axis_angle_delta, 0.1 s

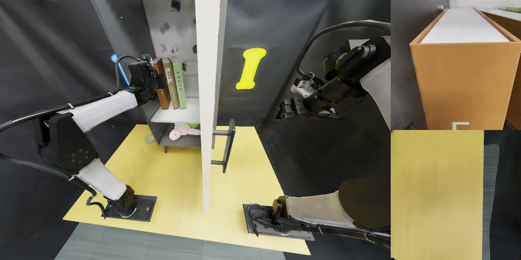R 278 -355 439, 49 0 -87, 1 -100 1, 92. L 513 253 529, 98 18 -3, 18 -98 -1, 59. Camera -98 -32 707, 73 11 -67, 9 -99 -6

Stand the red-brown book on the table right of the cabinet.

right rotation: 0.19 -0.96 -0.20 0.1
left position: 1.6 -0.3 0.6; rotation: -0.27 -0.75 -0.61 1.4; gripper: 5.8
